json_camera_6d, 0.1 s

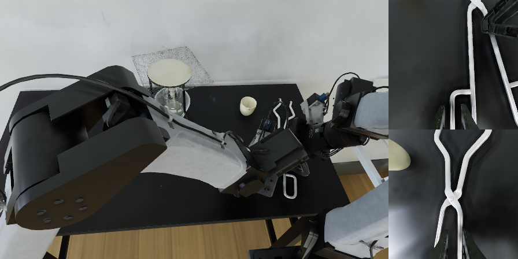R 227 37 675, -37 19 91, 88 39 28, 18. L 138 97 632, 26 10 96, 91 30 -28, 20. Camera 569, 5 -60 -80
{"right": {"position": [0.227, 0.037, 0.675], "rotation": [0.304, -0.901, 0.311, 0.878, 0.392, 0.276], "gripper": 0.018}, "left": {"position": [0.138, 0.097, 0.632], "rotation": [0.313, -0.950, 0.016, 0.913, 0.296, -0.282], "gripper": 0.020}}

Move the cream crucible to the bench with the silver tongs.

{"right": {"position": [0.239, 0.000, 0.639], "rotation": [0.219, -0.945, 0.242, 0.918, 0.283, 0.276], "gripper": 0.021}, "left": {"position": [0.146, 0.068, 0.594], "rotation": [0.313, -0.950, 0.004, 0.905, 0.297, -0.306], "gripper": 0.021}}
